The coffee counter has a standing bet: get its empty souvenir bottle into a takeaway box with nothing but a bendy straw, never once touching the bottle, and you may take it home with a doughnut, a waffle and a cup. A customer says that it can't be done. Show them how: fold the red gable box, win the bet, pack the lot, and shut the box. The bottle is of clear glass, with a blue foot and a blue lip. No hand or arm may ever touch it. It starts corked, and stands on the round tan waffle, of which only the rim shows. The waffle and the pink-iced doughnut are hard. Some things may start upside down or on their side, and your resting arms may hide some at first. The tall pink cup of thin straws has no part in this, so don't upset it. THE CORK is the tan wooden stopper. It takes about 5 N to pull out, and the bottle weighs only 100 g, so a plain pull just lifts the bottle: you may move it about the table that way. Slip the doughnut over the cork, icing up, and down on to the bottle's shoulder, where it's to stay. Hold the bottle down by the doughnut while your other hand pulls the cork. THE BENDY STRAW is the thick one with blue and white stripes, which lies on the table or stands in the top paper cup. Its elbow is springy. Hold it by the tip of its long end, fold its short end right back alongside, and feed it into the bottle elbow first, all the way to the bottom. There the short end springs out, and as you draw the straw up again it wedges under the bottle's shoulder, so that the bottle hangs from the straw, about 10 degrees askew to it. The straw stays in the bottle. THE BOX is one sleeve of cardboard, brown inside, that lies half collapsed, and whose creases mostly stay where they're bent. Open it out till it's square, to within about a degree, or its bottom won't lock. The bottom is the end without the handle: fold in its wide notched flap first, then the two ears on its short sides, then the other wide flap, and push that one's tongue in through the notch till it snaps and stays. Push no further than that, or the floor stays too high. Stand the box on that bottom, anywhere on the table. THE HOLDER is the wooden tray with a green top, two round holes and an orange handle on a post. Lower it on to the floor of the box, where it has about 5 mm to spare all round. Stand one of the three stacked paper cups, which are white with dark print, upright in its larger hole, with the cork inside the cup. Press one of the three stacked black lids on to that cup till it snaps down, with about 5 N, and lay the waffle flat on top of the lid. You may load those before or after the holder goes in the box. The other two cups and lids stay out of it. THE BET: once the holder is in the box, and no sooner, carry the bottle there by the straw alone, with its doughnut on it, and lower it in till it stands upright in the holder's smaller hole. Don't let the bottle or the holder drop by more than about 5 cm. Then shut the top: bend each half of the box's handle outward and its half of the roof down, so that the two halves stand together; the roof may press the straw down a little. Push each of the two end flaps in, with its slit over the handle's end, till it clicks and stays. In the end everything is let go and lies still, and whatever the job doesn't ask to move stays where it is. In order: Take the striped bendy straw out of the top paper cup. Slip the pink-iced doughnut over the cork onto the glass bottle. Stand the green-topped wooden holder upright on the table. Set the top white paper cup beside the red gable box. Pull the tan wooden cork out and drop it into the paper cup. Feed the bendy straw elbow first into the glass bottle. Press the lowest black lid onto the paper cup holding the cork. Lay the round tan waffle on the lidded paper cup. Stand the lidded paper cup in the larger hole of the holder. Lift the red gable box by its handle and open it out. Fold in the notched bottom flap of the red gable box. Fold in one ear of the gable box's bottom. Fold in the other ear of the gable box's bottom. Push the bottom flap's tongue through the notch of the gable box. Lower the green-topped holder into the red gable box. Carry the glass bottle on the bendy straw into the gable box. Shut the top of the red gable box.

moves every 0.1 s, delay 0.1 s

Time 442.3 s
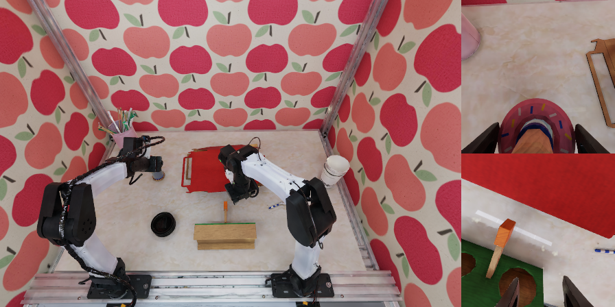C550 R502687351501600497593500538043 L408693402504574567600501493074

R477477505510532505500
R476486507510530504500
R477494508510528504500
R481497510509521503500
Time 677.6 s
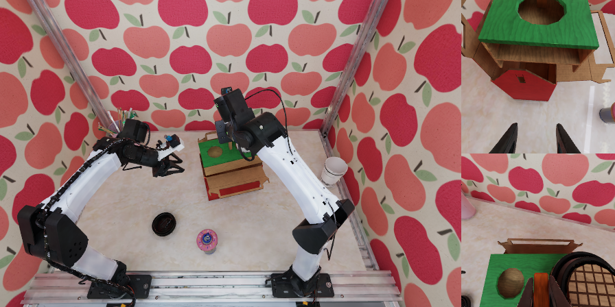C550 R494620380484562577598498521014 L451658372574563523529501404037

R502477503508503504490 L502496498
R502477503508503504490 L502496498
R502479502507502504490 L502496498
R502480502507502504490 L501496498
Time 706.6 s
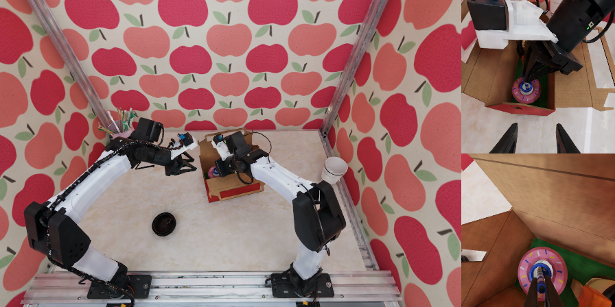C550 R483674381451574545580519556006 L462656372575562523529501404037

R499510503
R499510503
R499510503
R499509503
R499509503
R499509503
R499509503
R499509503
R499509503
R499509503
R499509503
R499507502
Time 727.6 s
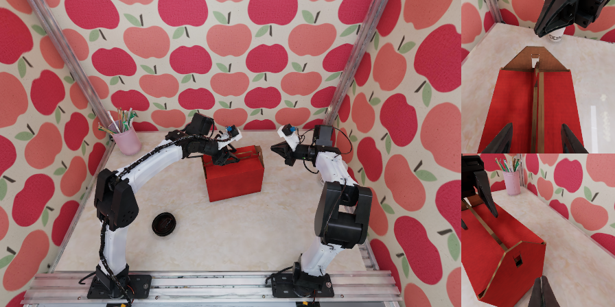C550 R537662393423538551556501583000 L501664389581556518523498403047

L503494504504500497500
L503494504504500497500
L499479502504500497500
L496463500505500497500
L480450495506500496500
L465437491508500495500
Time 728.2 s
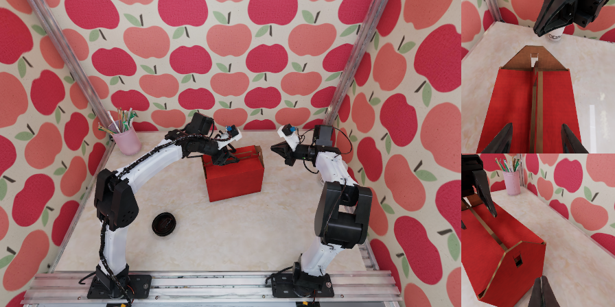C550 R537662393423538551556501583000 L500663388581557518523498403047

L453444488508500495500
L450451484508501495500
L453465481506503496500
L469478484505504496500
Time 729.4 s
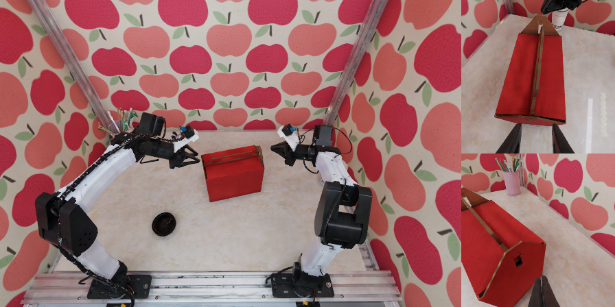C550 R537662393423537551556501583000 L464655377579556524530497405029

L488487500512481490479
L492490501510484492490
L497489508510488494493
L503485515511492495494
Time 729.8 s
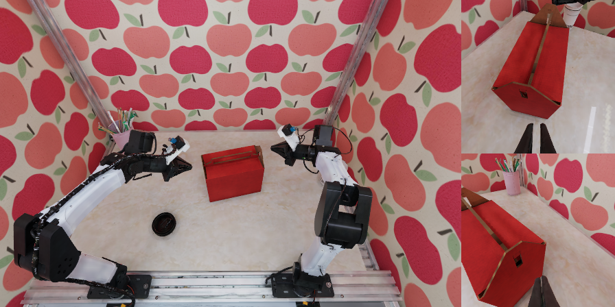C550 R537662393423537551556501583000 L459659373577553535543497410004

L504493512508494496500
L505495508507495496500
L504493508507496496500
L504492508507497497500
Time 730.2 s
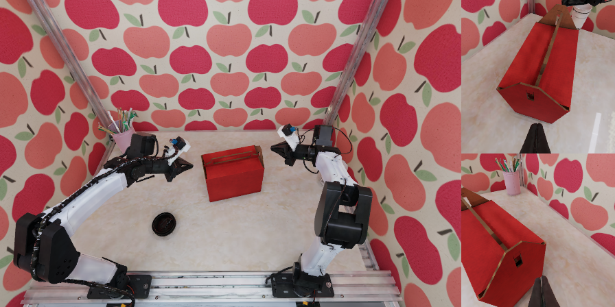C550 R537662393423537551556501583000 L459662375576552540548497412000

L503490508507497497500
L504492508507497497500
L504495507506498497500
L504494506506498498500
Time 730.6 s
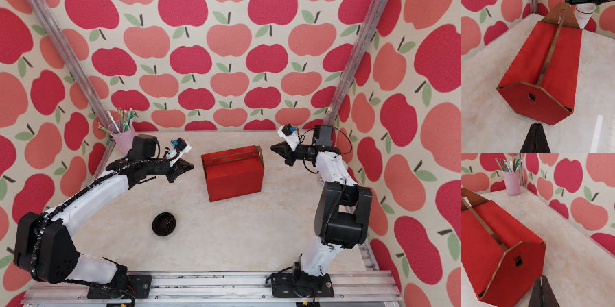C550 R537662393423537551556501583000 L460664375575551541549497413000

L503490507506498498500
L503489506506498498500
L502489506506499498500
L502489506506499498500
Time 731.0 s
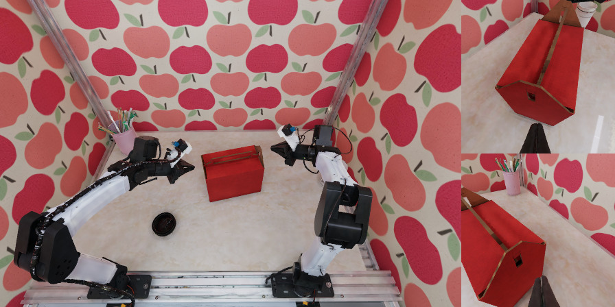C550 R537662393423537551556501583000 L460665376575551542550498413000

L502489505506499498500
L502489505506499498500
L502489505506499498500
L502489505506499498500
L502489505506499498500
L502490504505499498500
L501491503504499498500
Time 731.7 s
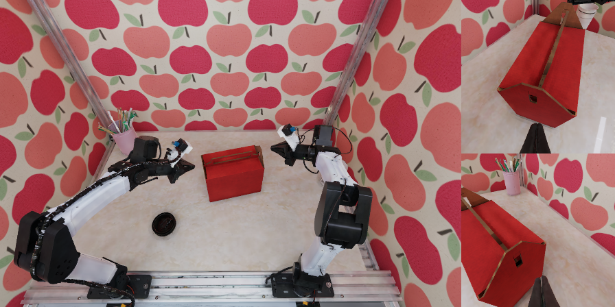C550 R537662393423537551556501583000 L460664377575550543550499414000

L500492502503500498500
L500494500
L500494500
L500495499
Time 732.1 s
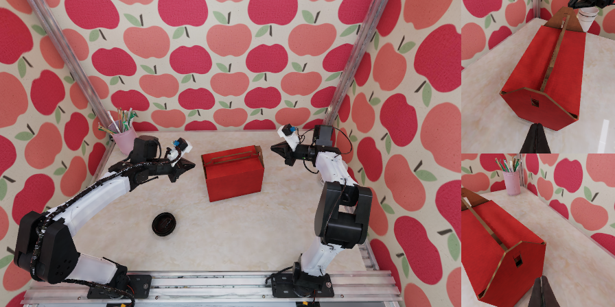C550 R537662393423537551556501583000 L461664377575548545551500414000

L500494499
L500494499
L499495499
L499494499
L500494499
L500494499
L500494499
L499494499
L500494499
L500494499
L502481501499506502521
L504467504498512505521
L517461508497517508531
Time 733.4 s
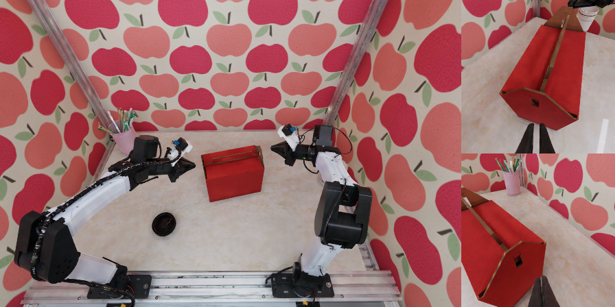C550 R537662393423537551556501583000 L461662378575550543550501413013

L527467506496520509517
L522488496493517509509
L527505491491515510507
L531509490491514509506
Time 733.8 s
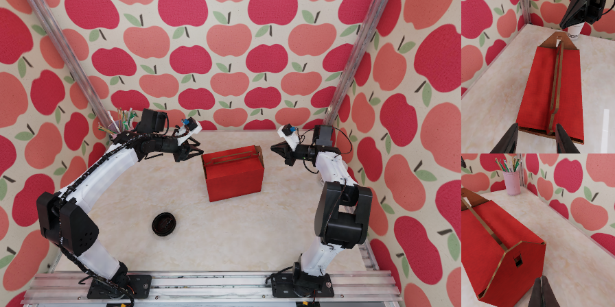C550 R537662393423537551556501583000 L469650385577554534537505407038

L538505497493513509500
L525503497495509507500
L517512498496506506500
L513520498496504506500
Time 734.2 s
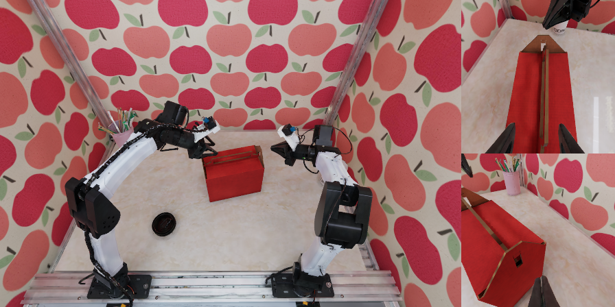C550 R537662393423537551556501583000 L481652386577561521525503403042

L511525503497503505500
L508528505499502503500
L504518501
L501509501
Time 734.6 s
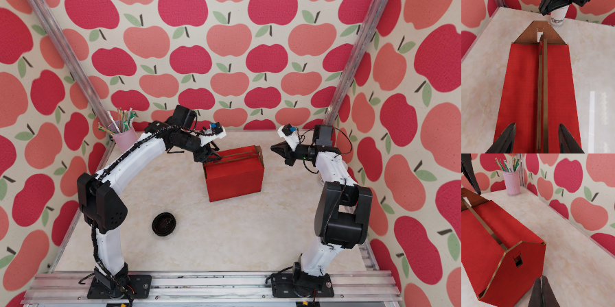C550 R537662393423537551556501583000 L484660386574565517523500403042

L501499502502501500460
L501497501502501500460
L500498500501501500480
L500498500
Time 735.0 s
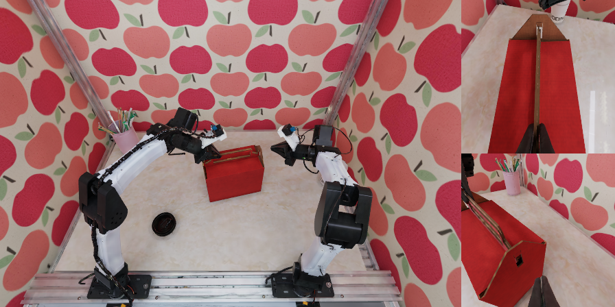C550 R537662393423537551556501583000 L485661386574565517523500403005

L500498500
L500498500
L500498500
L500498500
L500498500
L500498500
L500497500
L500497500
L500496500
L500494500
L500493500
L500491500
L500491500
L500493500
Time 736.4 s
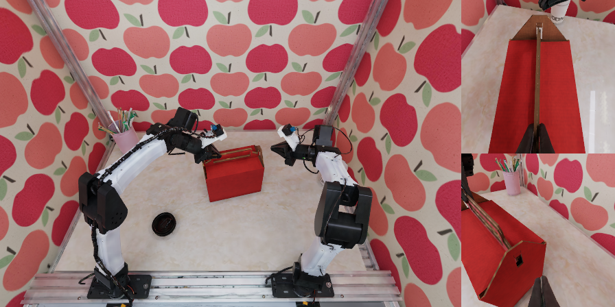C550 R537662393423537551556501583000 L485661386574565518523500403005

L499494501501501500516
L500495501501501500516
L500495500501501500513
L500497500
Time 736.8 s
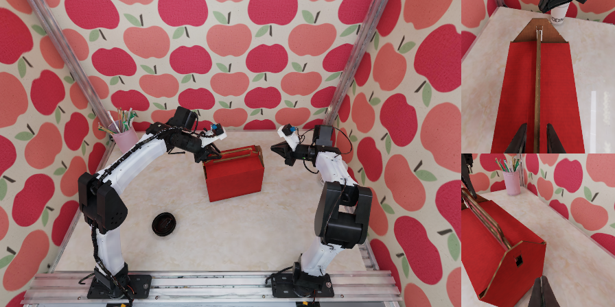C550 R537662393423537551556501583000 L485660387574564518523501403019

L499497500
L499497500
L499497500500500500520
L499497500500500500520
L499497500500500500511
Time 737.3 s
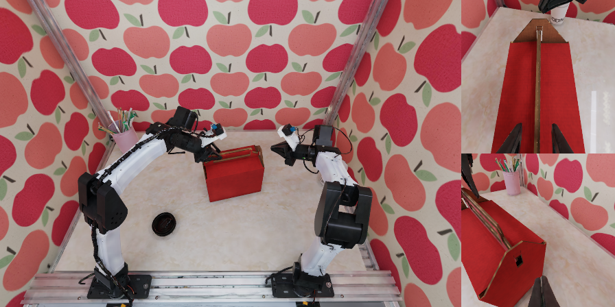C550 R537662393423537551556501583000 L485660387574564518523501403034

L499497500
L499497500
L499497500
L498487499
L496478498
L484474495499499499500
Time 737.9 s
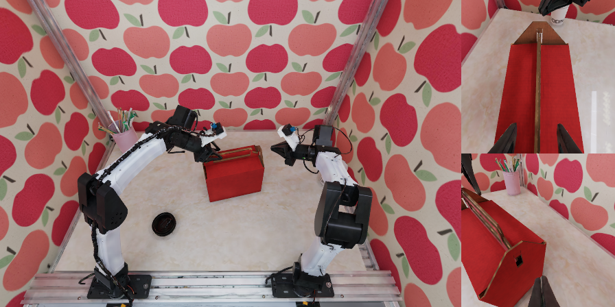C550 R537662393423537551556501583000 L485657387575564519523502403039

L473478490498498499500
L460490485497497498500
L452489481499496495500
L455488479500497493500
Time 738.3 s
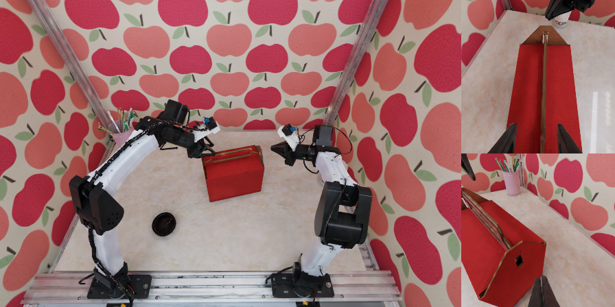C550 R537662393423537551556501583000 L477653386574564521527501404039

L463491481504494489485
L470497483506491487485
L481500486505493489491
L490498493507491488482
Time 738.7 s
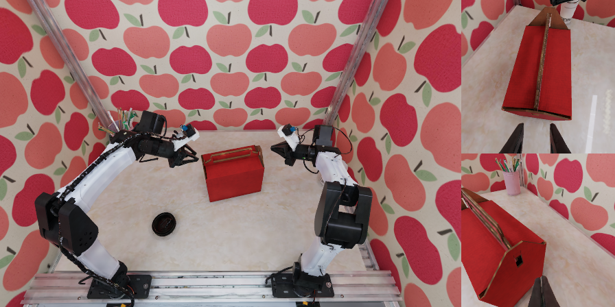C550 R537662393423537551556501583000 L463655379574561528536500407025

L496497498508489487482
L496505495506488488492
L499502500505491491496
L502498506506493493500
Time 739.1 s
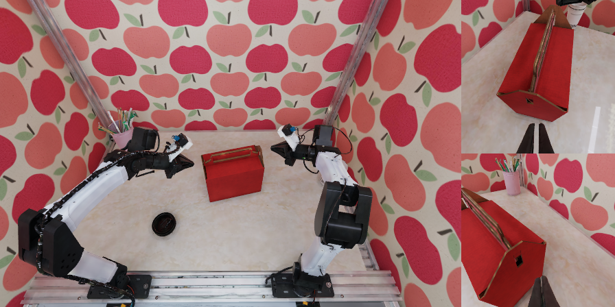C550 R537662393423537551556501583000 L460659375576554537544499410002

L504498508505496495500
L503502504503497496500
L503503502503498497500
L503505500502498497500
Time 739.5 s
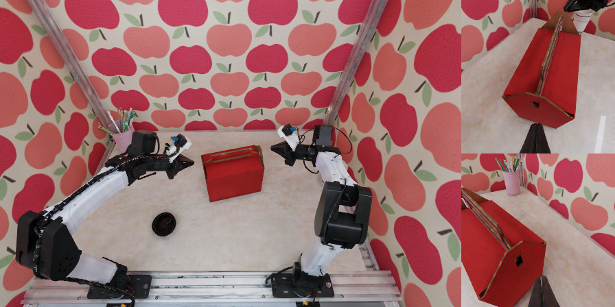C550 R537662393423537551556501583000 L460660377576550542548500412000

L503506500502498498500
L502503500502498498500
L502500500502498498500
hold
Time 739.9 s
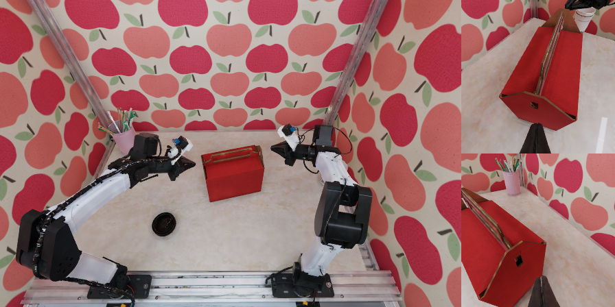C550 R537662393423537551556501583000 L461662378576549543549500413000

hold
hold
L499499498
L499498498
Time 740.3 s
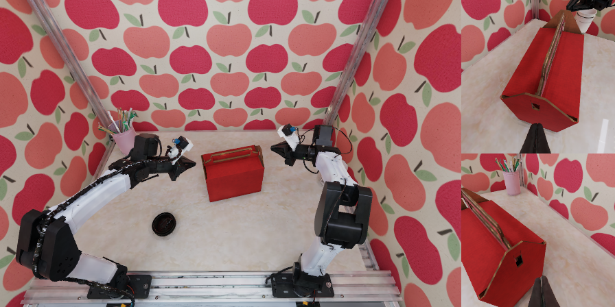C550 R537662393423537551556501583000 L461663378576548543550500413000

L500496499
L500496499
L500497499
L500498499
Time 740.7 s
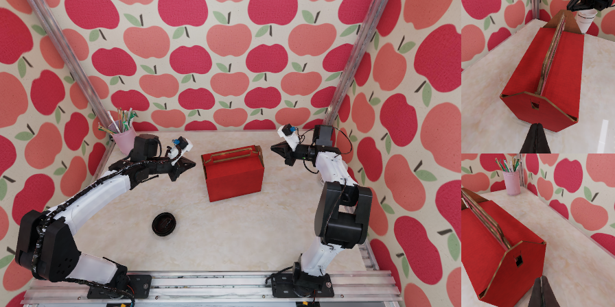C550 R537662393423537551556501583000 L461662378576548544550500413000

L500498499
L500498499
L500498498
L500498498
L500498499
L500498499
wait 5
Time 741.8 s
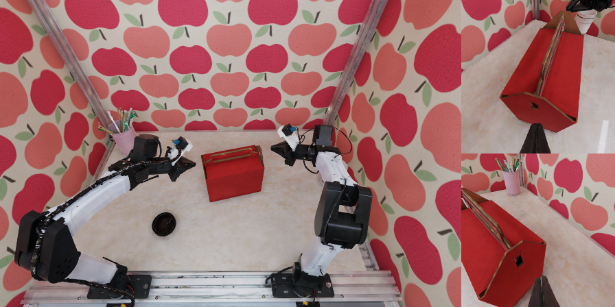C550 R537662393423537551556501583000 L461662377576548544550500413000

hold
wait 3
R495502497 L502502501
R490504494500501500500 L506503501
R485506491 L509505502
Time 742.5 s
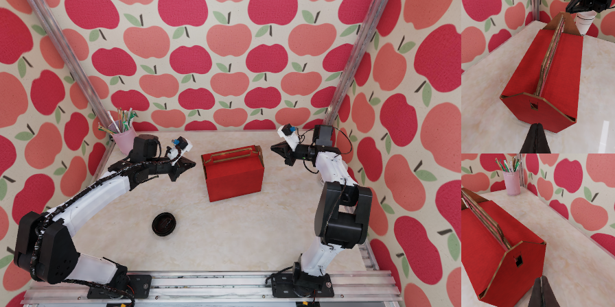C550 R536662392423537551556501583000 L462662377576547544550501413000

R483508490499503500500 L510507503
R486507492500504500500 L510509505
R487507493500504500500 L509512506
R490504497500504499500 L510511507
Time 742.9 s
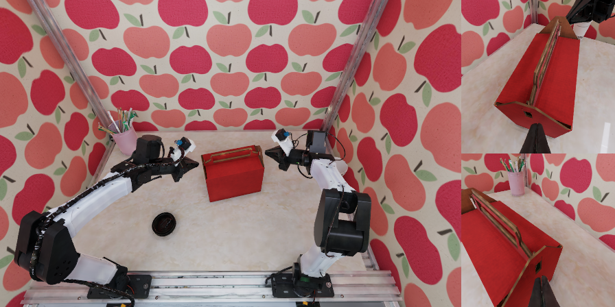C550 R530664388422537551555502583000 L465661377577546545549502413000

R491501501501504499500 L510509507
R492500502500503499500 L510507507
R493501501500503499500 L511503508
R493503500 L511501509
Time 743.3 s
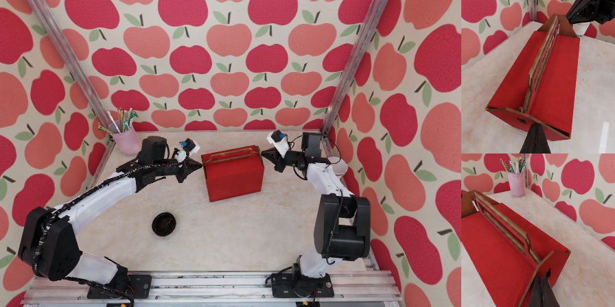C550 R527663387423537552556501583000 L468664377576547544549501413000

R490503498 L511499510
R488505497 L513499510
R485506496 L515500510
R483507494498498502500 L516501509
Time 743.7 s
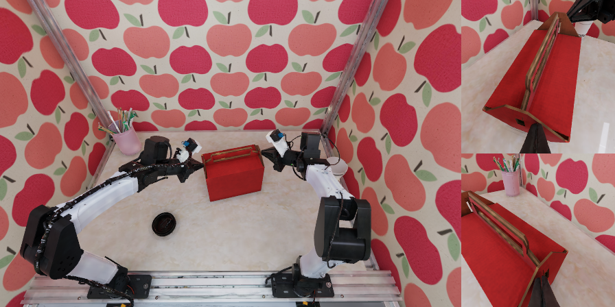C550 R527663388426538556560499580000 L469664378575548545551501414000

R480508491498496502500 L517502509
R478509489497495503500 L518503508
R476510487496494503500 L518505507
R475510486496492503500 L518505506500503499500
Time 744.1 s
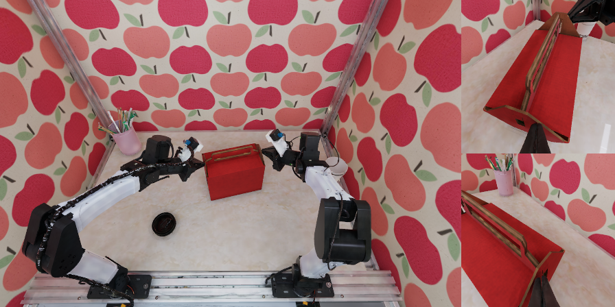C550 R527663390430537561564496577000 L469664379574548546552501415000

R475510485495491504500 L517505505500503499500
R484505486495490504500 L507500502500504499500
R493501487494490504500 L497496499500504499500
R504496490494490504525 L486491496500504499525
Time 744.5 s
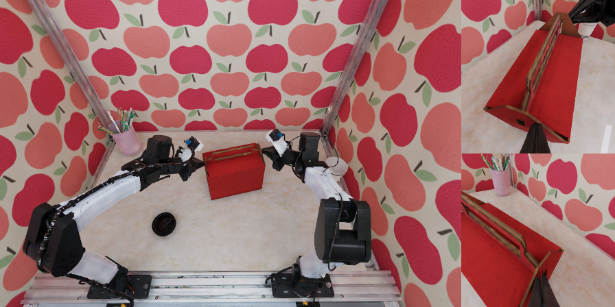C550 R528663390431538562565495576000 L470664379574548547553501415000

R512492493495490505525 L478488494500504499525
R517492497496492504517 L474485492500504500518
R513499497496494503500 L479488491500504500500
R513503498495496502526 L484493490499504501526
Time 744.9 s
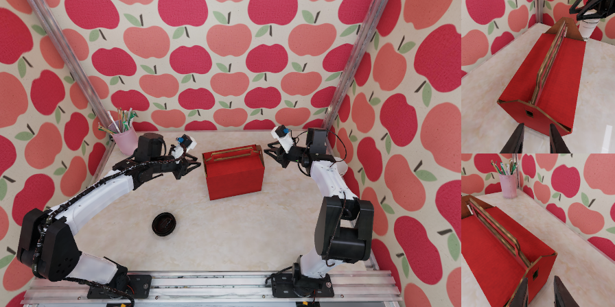C550 R532658389426536557560497580025 L464660379575547547553502415024

R511504499495496502526 L487496491498504501526
R512503501496497502514 L487496492498504500514
R511503501497498502500 L488496493498504500500
R509504500497498502500 L490495493499504500500
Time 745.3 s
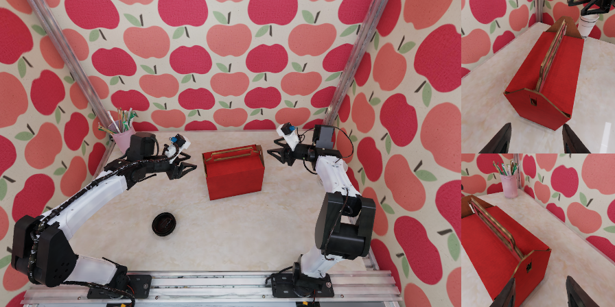C550 R536657390425537556559498581050 L459659377575547547552502415050

R508504500497498502500 L491495493499504500500
R509503502497498502500 L492494493499503500500
R509503502496498502500 L491493494
R506504501496498502500 L494494495
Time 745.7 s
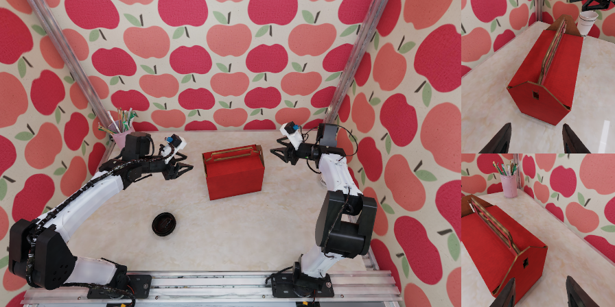C550 R538656390425537555559498581050 L457658376575548546552501414050

R503506500496498502500 L496495496500503499500
R501507499496499502500 L498495497500503499500
R501507500497499502500 L499495497500503499500
R501506500497499502500 L499496498
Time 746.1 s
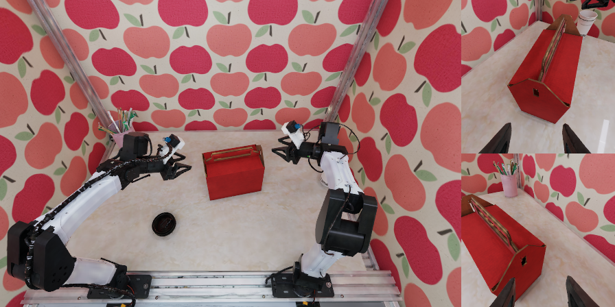C550 R539655390425537555558498581050 L456658376575548546552501414050

R501506500497499502500 L499496498
R501506500497499502500 L499496498
R501506500497499502500 L499496498
R501506500497499502500 L499496498
R501506501497499502500 L499496498
R501504501 L499496498
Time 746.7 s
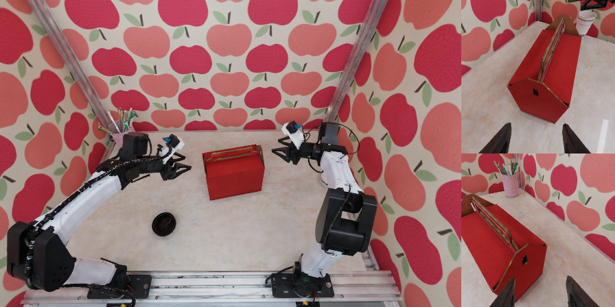C550 R539656390425538554558500582050 L455658376575548545551501414050

L500496499
L500496500
L500496500
L500496501
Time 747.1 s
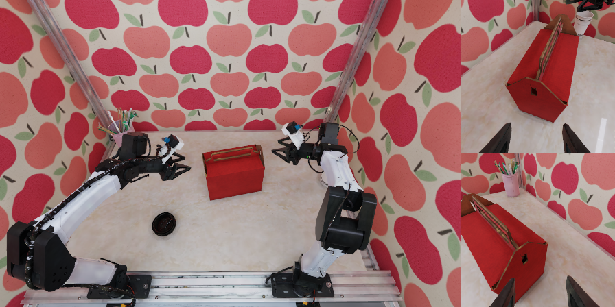C550 R539657390424538553558501582050 L455657375576548544550500413050

L500496501
L500496501
L500497501
L500496501
L500497501
L500497501
L500497501
L500496501
L500497501
L500497501
L500497501
L500497501
L508490509499507503500
L516483517498513506500
L528483522497516508493
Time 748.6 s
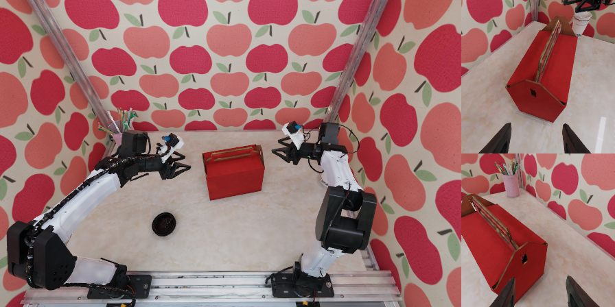C550 R540657390424538553557502582050 L456654377577548542547502412050

L535497516494517510493
L533511506491515511500
L538516501490514511500
L538518500491511511500
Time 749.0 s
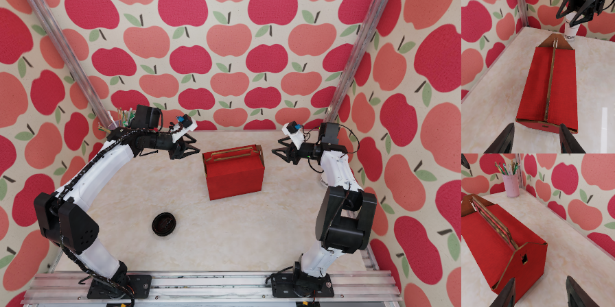C550 R540657390424538553557502582050 L466646386579553531534506406044

L541518502492510511500
L528519500493506509500
L522528503493504509500
L520537503493502510500
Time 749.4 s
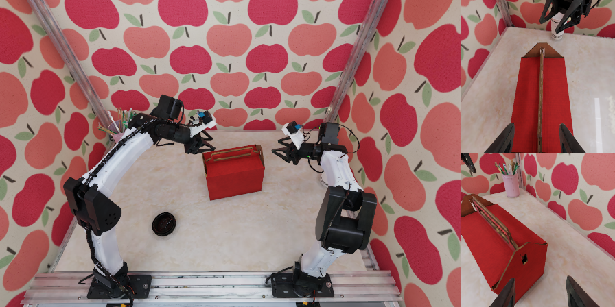C550 R540657390424538553557502582050 L480646387579558520521505402044

L518542507495501508500
L514547505496500507500
L508537502497500505500
L504526505498499504500
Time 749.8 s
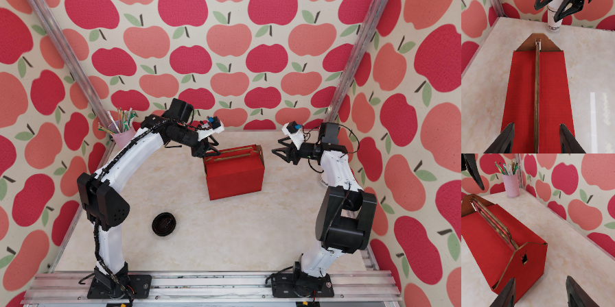C550 R540657390424538553557502582050 L484654387577562516519501402044

L503515506500499503460
L503514505500499503460
L503515505500499503478
L503515504499499503500
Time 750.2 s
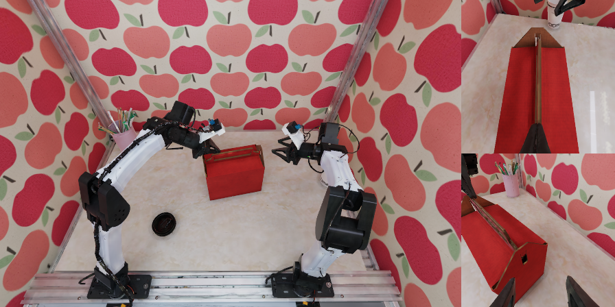C550 R540657390424538553557502582050 L484656387576563516519501402000

L502515504499499503500
L502515504499499503500
L502515504499499503500
L503515503499499503500
L503515503499499503500
L503515503499499503500
L502515504499499503500
L502515503498499503500
L502516503498499503500
